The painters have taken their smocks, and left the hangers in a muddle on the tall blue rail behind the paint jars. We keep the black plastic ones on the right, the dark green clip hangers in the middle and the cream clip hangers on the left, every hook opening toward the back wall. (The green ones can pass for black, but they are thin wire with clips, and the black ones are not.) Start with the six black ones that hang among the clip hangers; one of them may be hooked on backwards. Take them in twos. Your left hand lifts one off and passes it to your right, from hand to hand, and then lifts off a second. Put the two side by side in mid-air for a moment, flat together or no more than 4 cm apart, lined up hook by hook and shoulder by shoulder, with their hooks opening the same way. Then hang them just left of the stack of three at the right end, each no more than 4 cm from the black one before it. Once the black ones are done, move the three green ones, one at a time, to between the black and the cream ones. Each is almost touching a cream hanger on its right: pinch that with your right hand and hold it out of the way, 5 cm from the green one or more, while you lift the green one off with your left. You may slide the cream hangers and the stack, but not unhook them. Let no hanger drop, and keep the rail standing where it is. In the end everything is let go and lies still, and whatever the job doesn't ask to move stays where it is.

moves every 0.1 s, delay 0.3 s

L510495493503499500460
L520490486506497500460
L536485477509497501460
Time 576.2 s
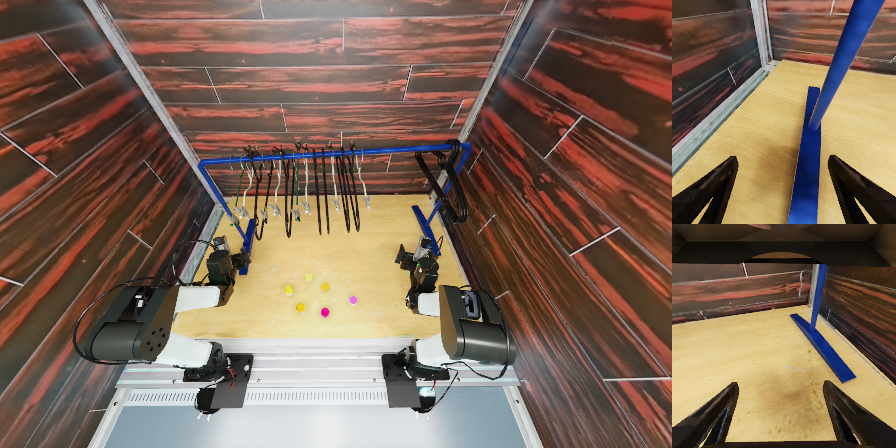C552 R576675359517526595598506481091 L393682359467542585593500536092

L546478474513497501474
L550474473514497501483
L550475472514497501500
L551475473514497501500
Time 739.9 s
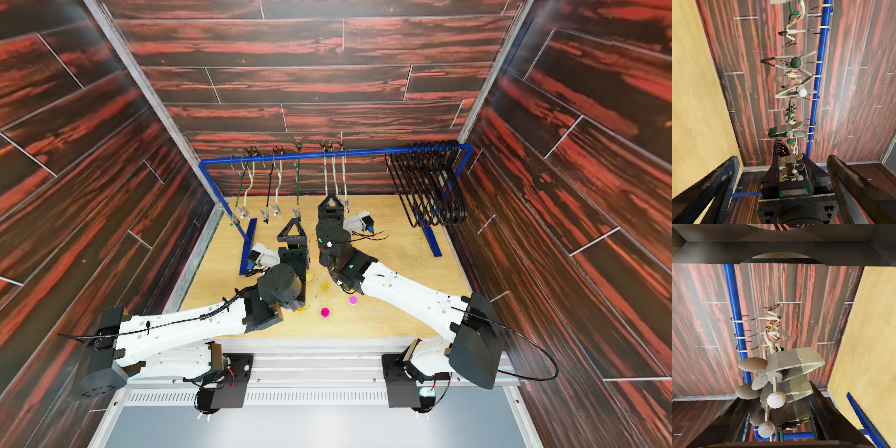C552 R496611359499502600501600498053 L472614336493498600503400498090

L500498499
hold
hold
L505497514500502499500
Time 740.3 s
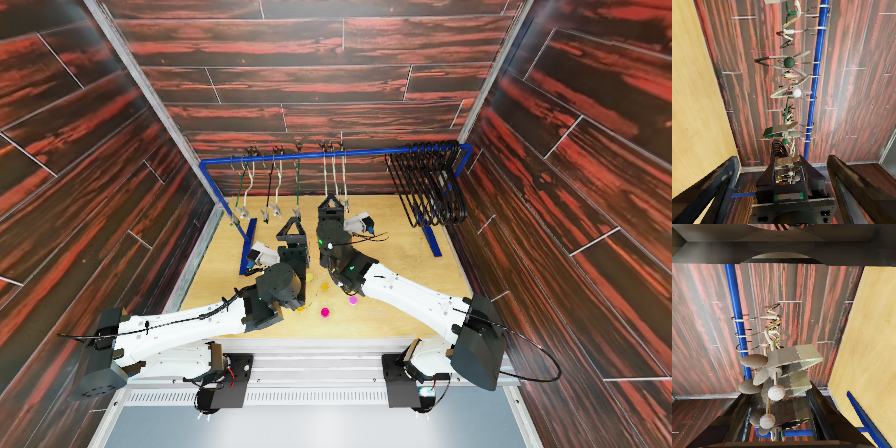C552 R496611358498502600500600498053 L472613336493497600502400497090

L510495528501504498500
L510499538500503500500
L508509542499503503500
L506513538498503504500
L504510534498503503500
L503507521498502501500
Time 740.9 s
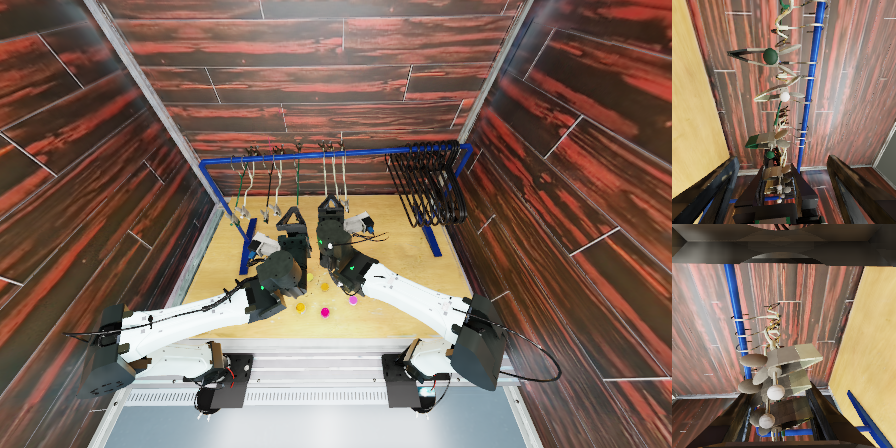C552 R496611358498502600500600498053 L473609343492495600499400495090

L502506509499501501500
L503508503
L503509502
L502509503
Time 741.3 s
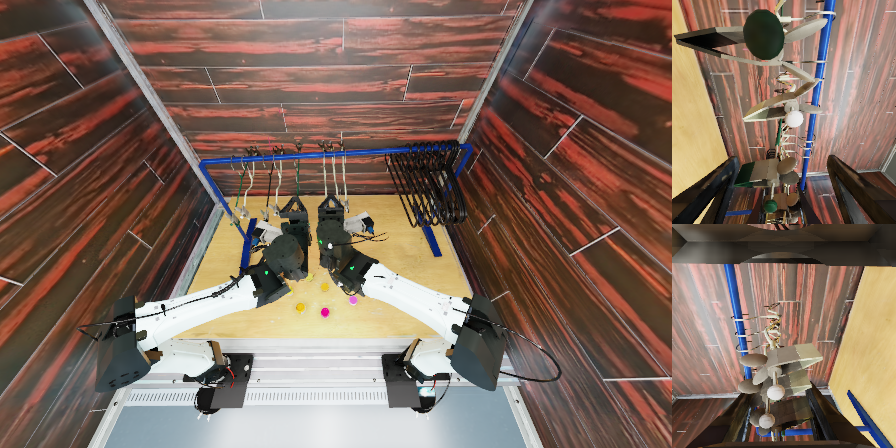C552 R496611358498502600500600498053 L472610351492495600500400495090

L502509503
L502509503
L502509503
L502509503
L503509502
L503508502
L501507501
L500504501
L499502501
hold
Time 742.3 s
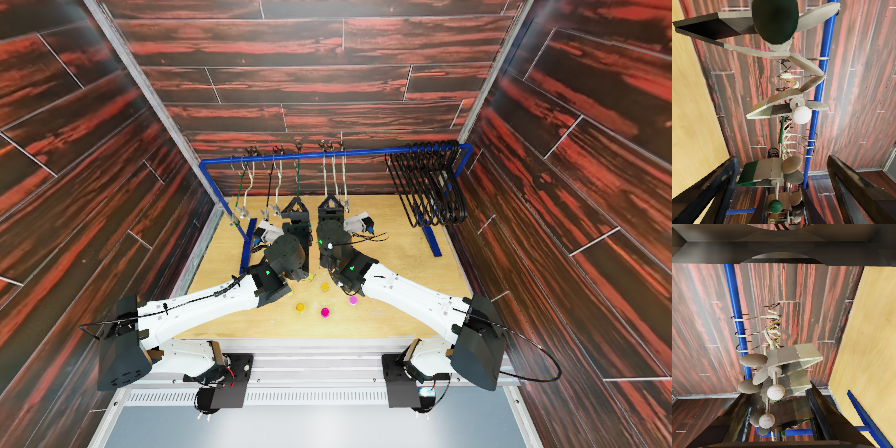C552 R496611358498502600500600498053 L473611352493496600502400496090

hold
L499500500500500500460
L499500500500500500460
L500500500499500500470
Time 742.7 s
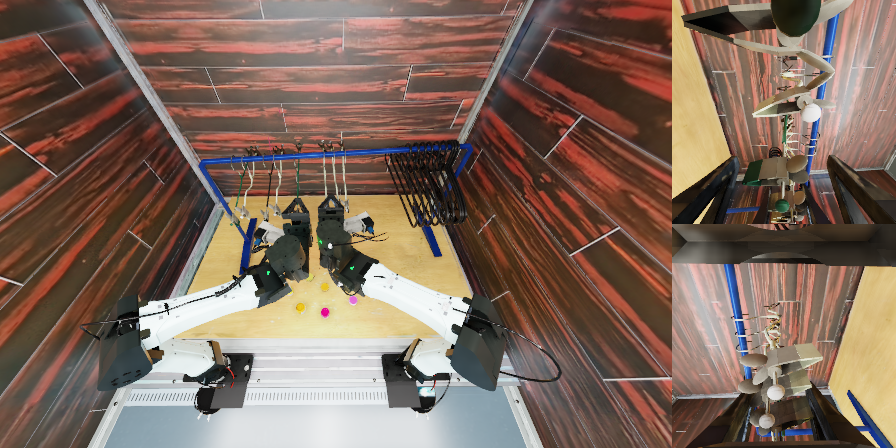C552 R496611358498502600500600498053 L473612352493496600501400496090

L499500500500500500489
L499500500500500500490
L499500500499500500490
L498497500
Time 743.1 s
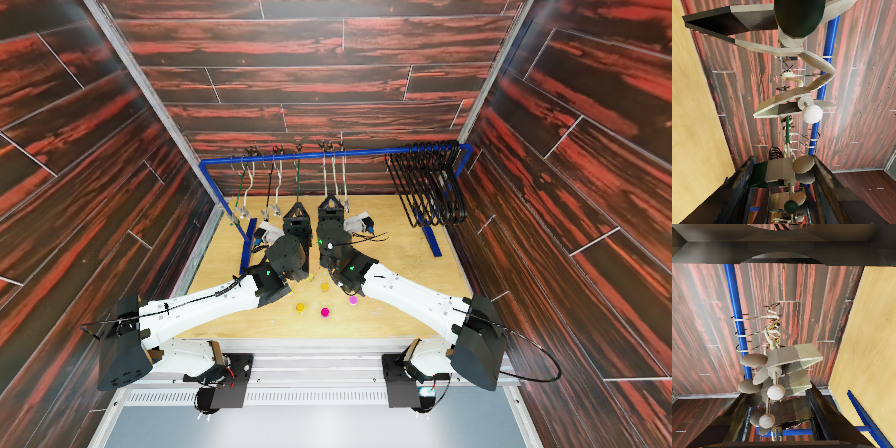C552 R496611358498502600500600498053 L473612352493496600501400496053

L497494499500500500490
L494491498499500502490
L492489497498500504490
L491483497499499502490
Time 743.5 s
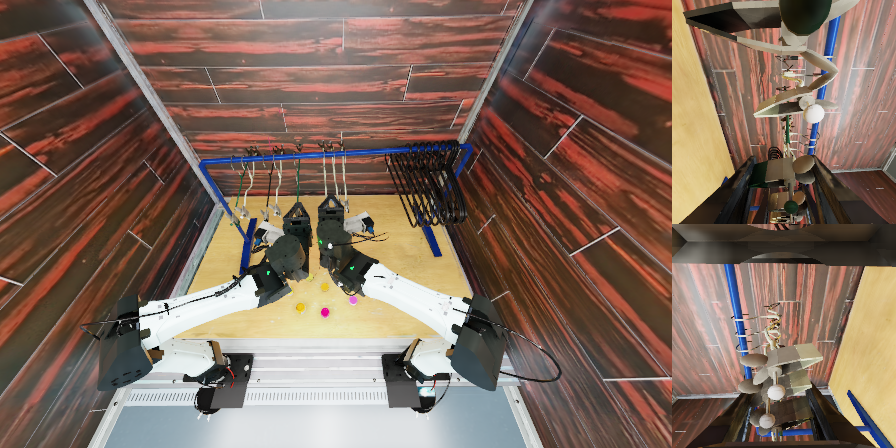C552 R496611358498502600500600498053 L473612352494496600500400496053

L490479496500499500490
L492480497
L493481497502499497490
L494481497503499496490
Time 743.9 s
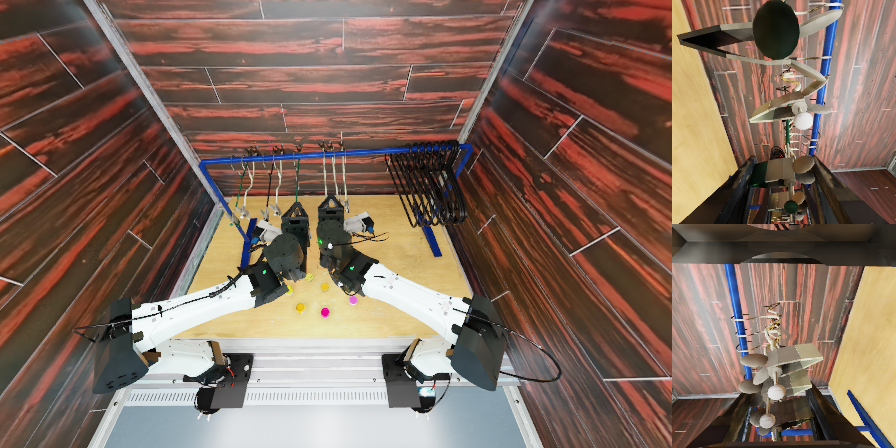C552 R496611358498502600500600498053 L472611352494499600504400499053

L494482497503499496490
L494482497503499496490
L494481497503499496490
L495482497503499496490
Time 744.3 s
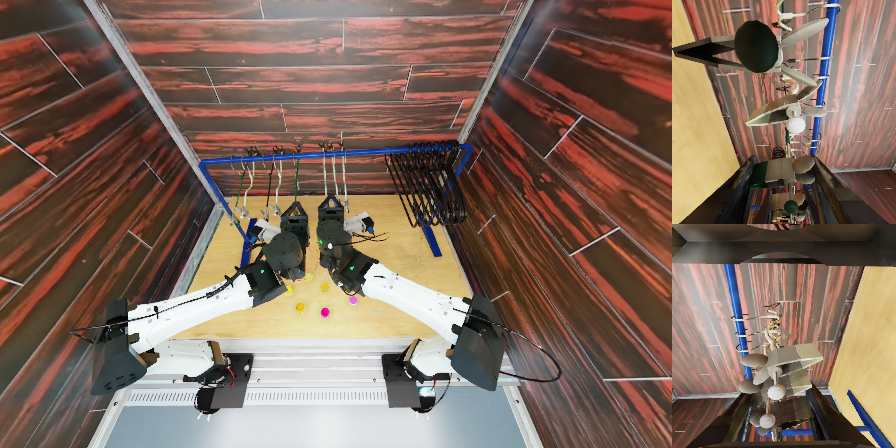C552 R496611358498502600500600498053 L472611351494499600505400500053

L496484498503499496490
L497490498502499497490
L499496499
hold
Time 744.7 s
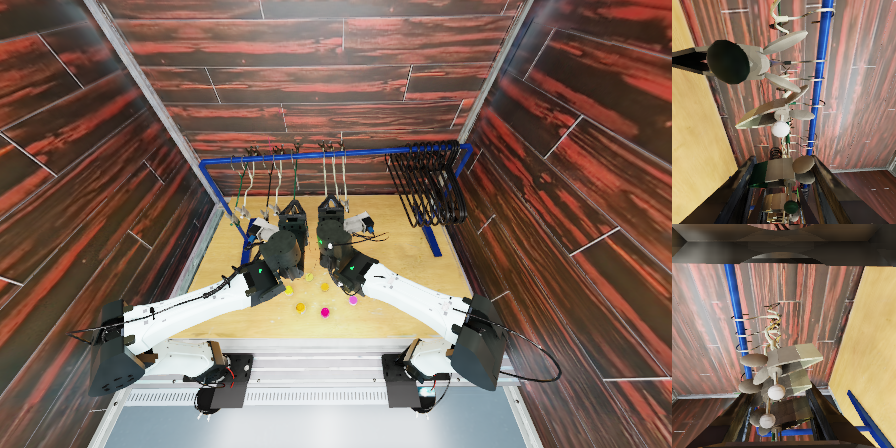C552 R496611358498502600500600498053 L471607351494498600503400498053

hold
hold
hold
hold
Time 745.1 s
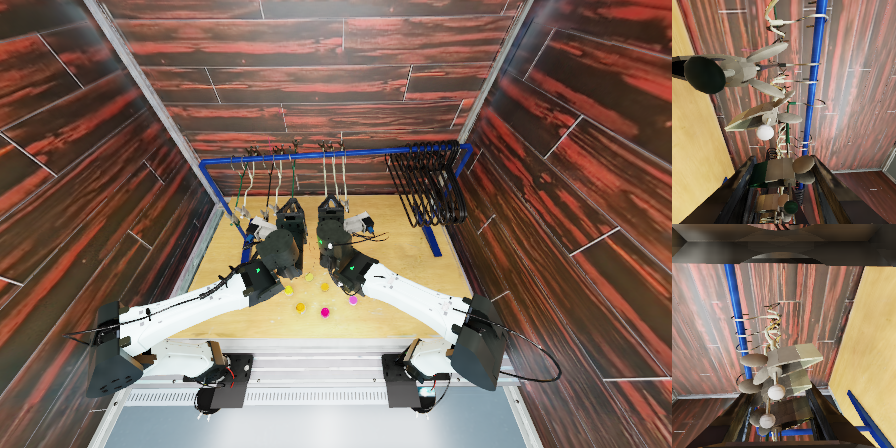C552 R496611358498502600500600498053 L470606351493497600502400497053

hold
hold
hold
hold
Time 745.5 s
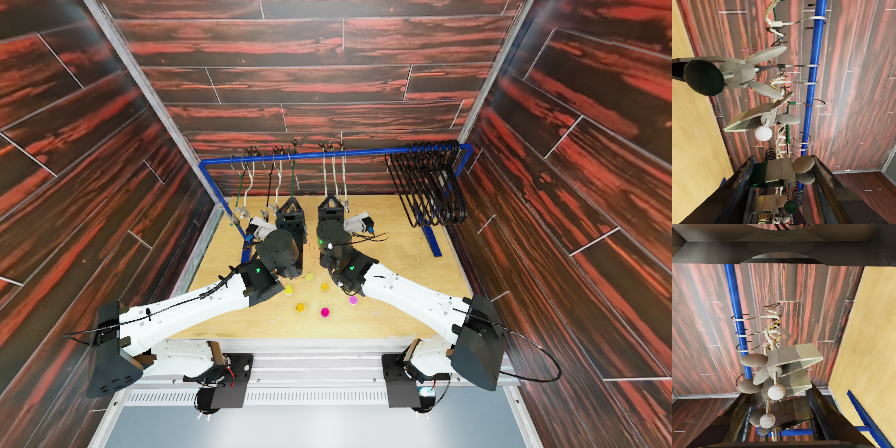C552 R496611358498502600500600498053 L470606351493497600501400497053

L501494495499501502490
L501488490499502503490
L499484487499501503490
L497482484499500502490
L496486480
L495494477499497502490
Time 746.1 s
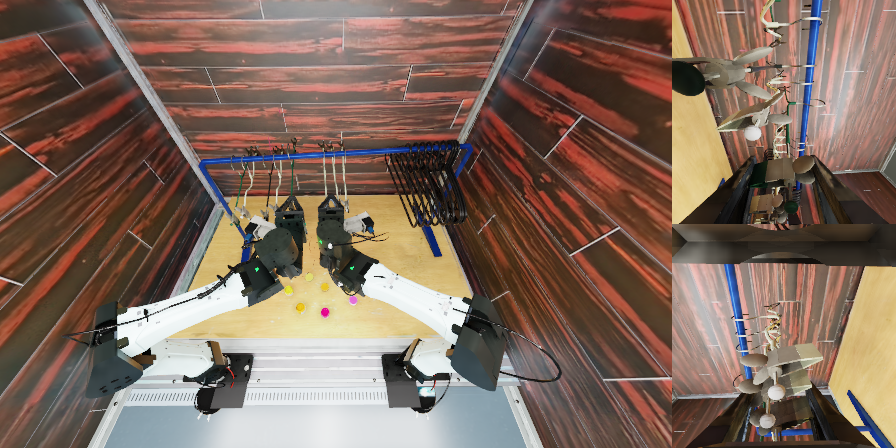C552 R496611358498502600500600498053 L470603350493497600501400497053

L496501469498497502490
L496505464499497502490
L499518469500499500490
L501530477500500498490
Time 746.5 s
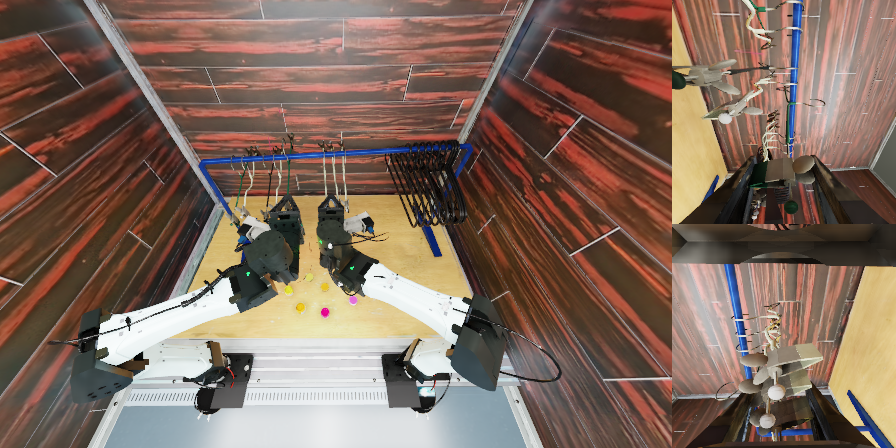C552 R496611358498502600500600498053 L470597343492496600499400495053

L503544491
L505552499500501500490
L504554501
L504555502
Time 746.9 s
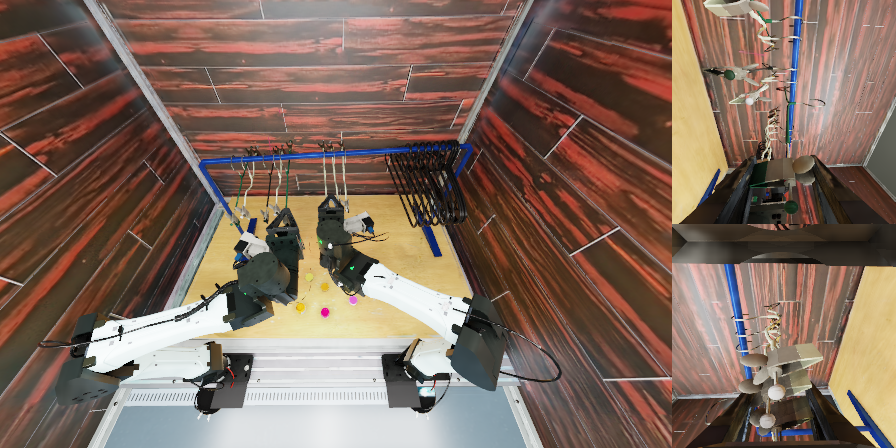C552 R496611358498502600500600498053 L470601334493495600497400495053

R500500500500500500538 L505553501
R500500500500500500537 L504551501
R500500498500500500524 L503551500
R500502496 L502551500
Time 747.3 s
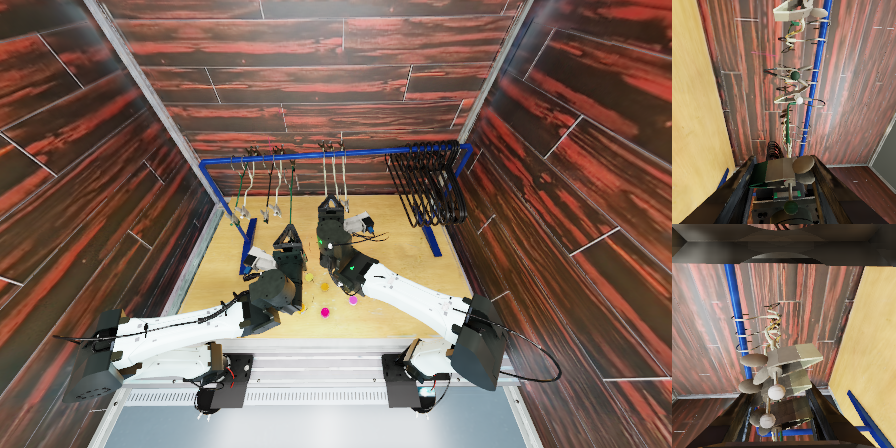C552 R496611358498501600500600499059 L470615334492495600496400495053

R505503482499503499500 L506549499500502499490
R509505469498505498500 L509547499
R514506453498504497500 L520543500500502501490
R518507445497503495500 L528542500499502503490
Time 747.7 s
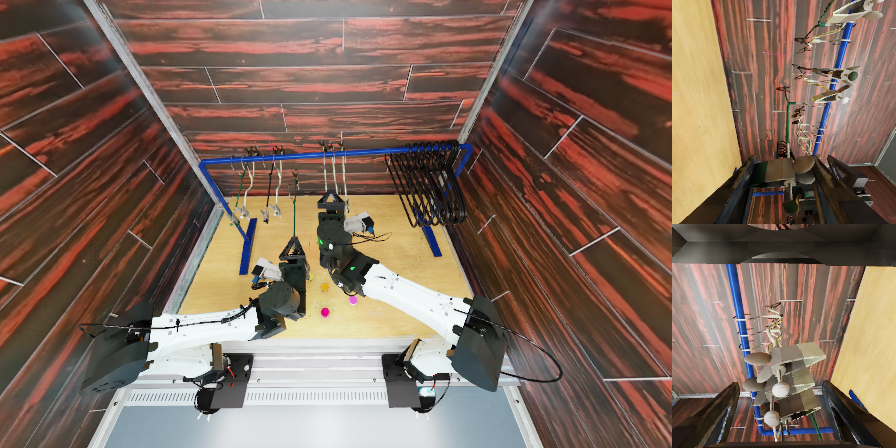C552 R496610357498501600499600499089 L471631334492495600496400495053

R537510460496498494500 L540534501497502507490
R552512479494493492500 L548523502497502508490
R568514494493491492500 L554512503497503507490
R568514497493489493500 L557514503497503508490
